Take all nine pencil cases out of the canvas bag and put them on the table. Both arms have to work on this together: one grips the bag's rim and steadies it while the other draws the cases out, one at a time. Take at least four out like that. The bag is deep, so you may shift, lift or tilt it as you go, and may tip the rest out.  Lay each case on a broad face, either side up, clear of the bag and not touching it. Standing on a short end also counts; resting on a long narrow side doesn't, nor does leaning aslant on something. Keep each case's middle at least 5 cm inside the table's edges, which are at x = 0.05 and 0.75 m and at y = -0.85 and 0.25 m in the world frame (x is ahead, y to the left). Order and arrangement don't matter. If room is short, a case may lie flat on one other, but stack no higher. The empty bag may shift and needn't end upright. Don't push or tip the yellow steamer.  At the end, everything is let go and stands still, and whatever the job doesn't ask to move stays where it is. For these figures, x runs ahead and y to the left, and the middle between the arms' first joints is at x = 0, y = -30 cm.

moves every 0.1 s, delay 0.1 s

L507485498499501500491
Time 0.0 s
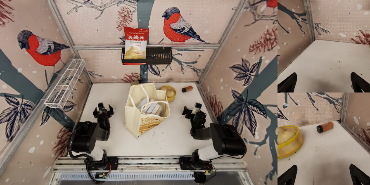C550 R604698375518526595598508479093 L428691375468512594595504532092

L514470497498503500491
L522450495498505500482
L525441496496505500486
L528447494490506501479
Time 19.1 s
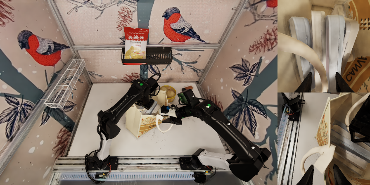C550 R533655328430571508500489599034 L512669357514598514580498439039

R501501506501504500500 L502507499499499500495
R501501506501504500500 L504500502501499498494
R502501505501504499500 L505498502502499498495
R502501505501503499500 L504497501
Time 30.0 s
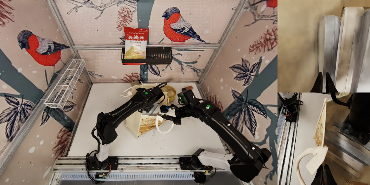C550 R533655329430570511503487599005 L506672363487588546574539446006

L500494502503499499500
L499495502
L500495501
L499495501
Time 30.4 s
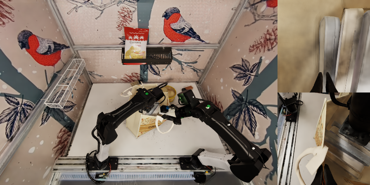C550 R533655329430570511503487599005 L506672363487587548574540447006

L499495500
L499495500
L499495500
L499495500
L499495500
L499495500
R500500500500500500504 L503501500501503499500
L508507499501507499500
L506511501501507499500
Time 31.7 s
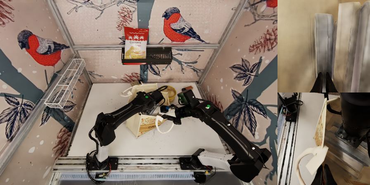C550 R532655329430570511503487599005 L507677363489586550572541444006

L501512505
L496510509
L490507512497501501500
L484506516497501501500
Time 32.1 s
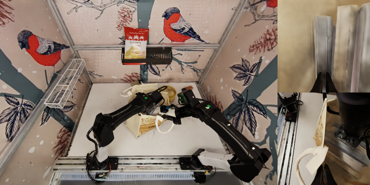C550 R532655329430570511503487599005 L508677363492585551572541444006

L479505519
L475505521498500502500
L474508520497500503500
L479504514496501504500
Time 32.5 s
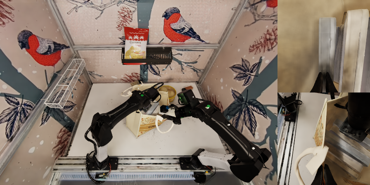C550 R532655330430570512503486599005 L505675367494585552573539444006

L481498512496501504500
L486489507496501504500
L491484503496501504500
L498482501497502503500
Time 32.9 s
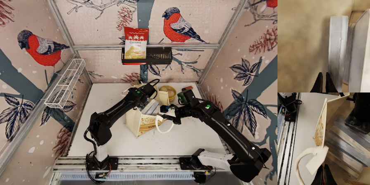C550 R532655330430570512503486599005 L499672371492585551573540445006

L502493498495501504540
L504504496493501505540
L505511495492500505523
L507512494493499504500
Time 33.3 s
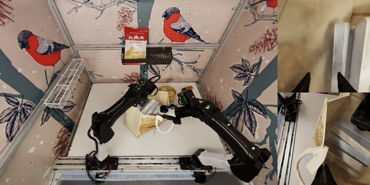C550 R532655329430570512503486599005 L500668372491586550573540444046

L507509494494499503500
L508506495495498502500
L507506496495498502500
L506506497495498502500
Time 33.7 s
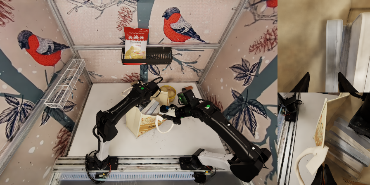C550 R532655329430570512503486599005 L502670370488588546572540443047

L503506497496499502500
L501504497497499501500
L500503497
L501503498
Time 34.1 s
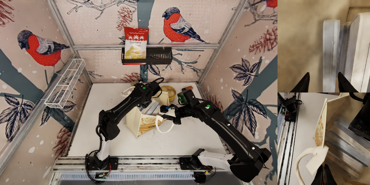C550 R532655329430570512503486599005 L503671370486589544572540443047

L501503498
L501502498
L501503498
L501502498
L501503499
L501503499
L500503499
L501502499
L501503499
L501502499
L501502499
L501502499
L501502499
L501502499
L501503499
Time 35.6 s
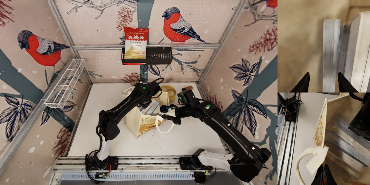C550 R532655329430570512503487599005 L503671370486589544572540443047

L501503499
L501503499
L501503499
L501503499
L501503499
L501503499
L499510503498501500500
L497518506
L495523507
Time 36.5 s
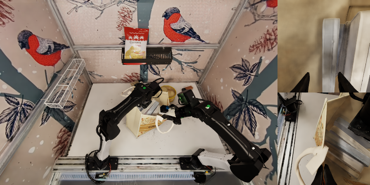C550 R532655329430570511503487599005 L503672370486589543572539443047

L495522508
L496510509502502498500
L498503509504502497500
L498499508504502496500
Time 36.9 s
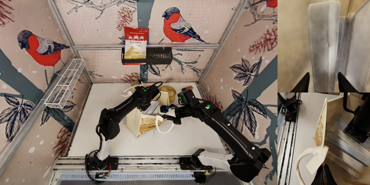C550 R532655329430570511503487599005 L501681370483590539571539441047

L497498507504502497500
L496496506504502496500
L497494504503502497500
L499492503503502497495
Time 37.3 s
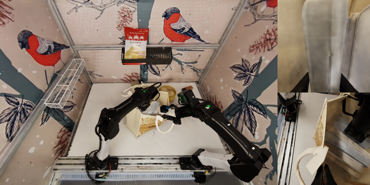C550 R533655329430570511503487599005 L501684372483590540571539442047

L500491502502502497495
L499491502502502497500
L499491502502502498500
L498491502503501498500
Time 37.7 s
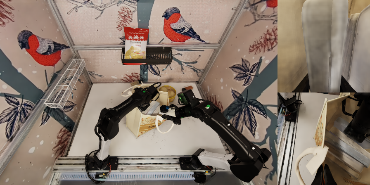C550 R533655329430570511503487599005 L501684372484590540571539441043

L498491502503501498500
L500491501499502494495
L501492499496502489495
L502492498493503486490
L504490497492503484491
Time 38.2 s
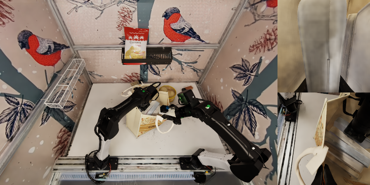C550 R533655329430570511503487599005 L501685372488592537573534440037

L504488497495503487490
L503486499498503491490
L502484499501503494490
L501483500502503495490
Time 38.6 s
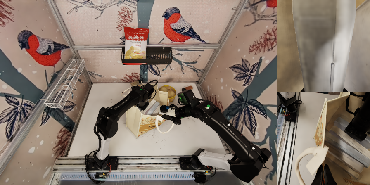C550 R533655329430570511503487599005 L502687371496595530575523438026

L501483500503502495495
L501483500503502495495
L501483500503502495495
L501483500503502495505
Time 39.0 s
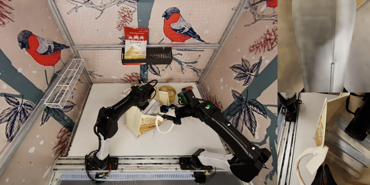C550 R533655329430570511503487599005 L502687371496595530575523438026

L501483500503502496500
L501484501503502496500
L500487501503502498500
L499492502
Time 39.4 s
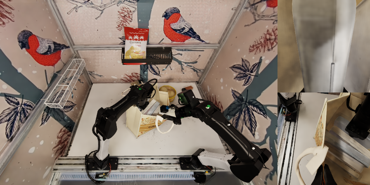C550 R533655329430570511503487599005 L502684370500596530575520437026

L499494503
L499494503
L498494503
L498494503
L498494503
L498494503
L498494503
L498494503
